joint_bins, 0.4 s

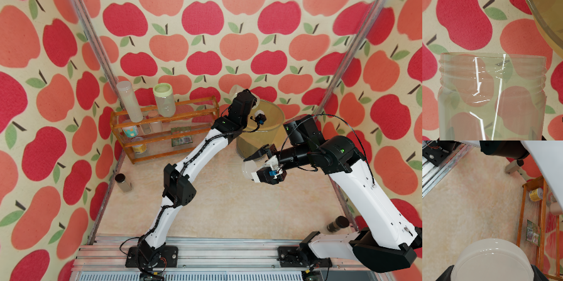R joints 34 77 101 -76 -37 -85, 182 -58 376, 10 77 -63, 70 39 59, 63. L joints -43 131 144 -20 -32 117, 526 -66 400, 97 -20 -11, 1 52 -86, 63. Camera -134 72 883, 65 0 -76, 0 -100 0

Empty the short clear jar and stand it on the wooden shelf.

128 128 128 128 128 128 127 129 122 114 141 132 114 123
